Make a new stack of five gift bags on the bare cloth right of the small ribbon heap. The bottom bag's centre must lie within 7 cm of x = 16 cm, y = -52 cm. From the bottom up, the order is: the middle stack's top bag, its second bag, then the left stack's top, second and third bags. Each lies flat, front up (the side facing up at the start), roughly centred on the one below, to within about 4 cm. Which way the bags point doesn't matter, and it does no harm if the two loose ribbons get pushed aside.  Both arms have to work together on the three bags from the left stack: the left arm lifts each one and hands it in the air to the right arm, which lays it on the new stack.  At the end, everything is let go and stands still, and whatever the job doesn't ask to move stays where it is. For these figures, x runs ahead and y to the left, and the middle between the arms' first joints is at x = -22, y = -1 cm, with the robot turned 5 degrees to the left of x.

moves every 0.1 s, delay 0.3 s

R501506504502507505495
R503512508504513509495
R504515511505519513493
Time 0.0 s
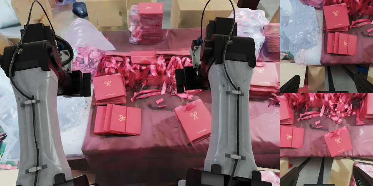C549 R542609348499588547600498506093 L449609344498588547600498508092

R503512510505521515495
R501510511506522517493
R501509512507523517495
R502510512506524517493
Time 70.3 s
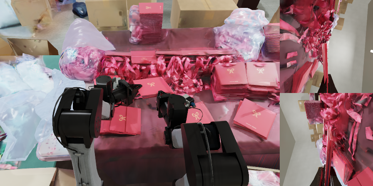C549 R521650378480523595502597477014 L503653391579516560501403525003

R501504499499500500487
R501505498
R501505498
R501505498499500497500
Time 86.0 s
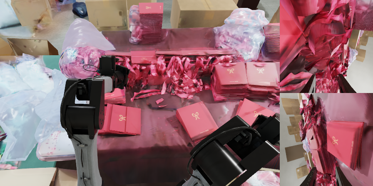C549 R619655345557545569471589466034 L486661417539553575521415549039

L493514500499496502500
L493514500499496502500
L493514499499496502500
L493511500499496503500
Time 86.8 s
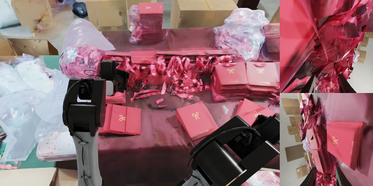C549 R619655345557545569471589466034 L486667418538553576521416549039

L494505500499497502500
L494504500499497502500
L495504500499498502500
L497503500
L498502500
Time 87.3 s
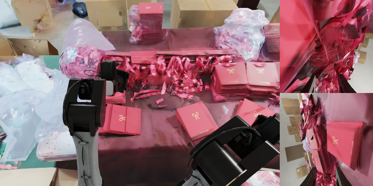C549 R619655345557545569471589466034 L485668418536554576521416550039

hold
hold
hold
hold
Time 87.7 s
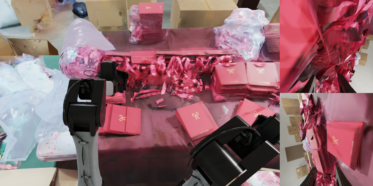C549 R619655345557545569471589466034 L484668418534555576521416551039

hold
L494499501501499500535
L489499502501498500535
L490499502500498500517
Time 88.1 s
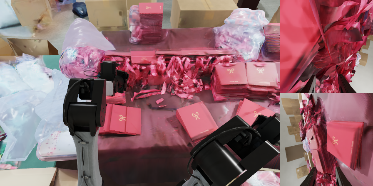C549 R619655345557545569471589466034 L484669418534555576521417551039

L493499501
L494499501
L494498502
L488498502501497500500
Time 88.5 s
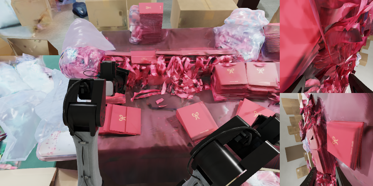C549 R619655345557545569471589466034 L484669418534555576521417551074

L482498503501496500500
L477498503501495500500
L474498503501495500500
L473497504501495500500
L474496504501494500500
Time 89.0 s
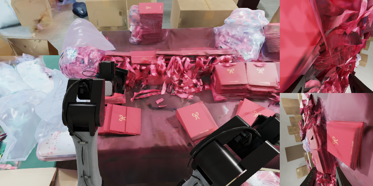C549 R619655345557545569471589466034 L483669418533555576521417552074

L479475505503495500500
L483454507504496500500
L473453501507502499500
L463452496512507498500
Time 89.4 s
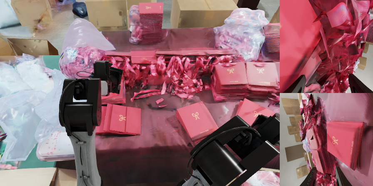C549 R619655345557545569471589466034 L476669418530555578518417552074

L460455491515512497500
L464461490515515497500
L471468490513518496500
L473471491513519496500
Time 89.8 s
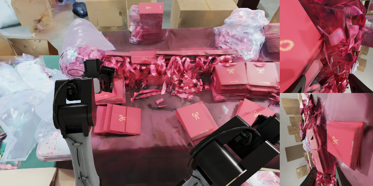C549 R619655345557545569471589466034 L467666418529557577517418554074

L472472491513520496500
L470473492514520497500
L470477491514520497500
L470482491515519498500
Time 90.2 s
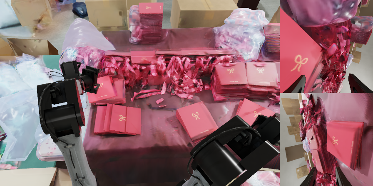C549 R619655345557545569471589466034 L450661414540548578518412545074

L469485493517519499500
L470486494518518500500
L475496499520516502500
L481502502521514504500
